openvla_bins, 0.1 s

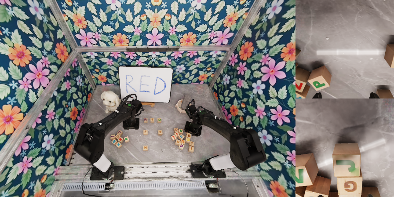R 293 243 841, -1 62 79, 92 32 -24, 41. L -104 205 821, 0 63 77, 100 0 1, 49. Camera 875, 0 -62 -79

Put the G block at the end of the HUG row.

128 128 128 128 128 128 109 128 128 128 128 128 128 138
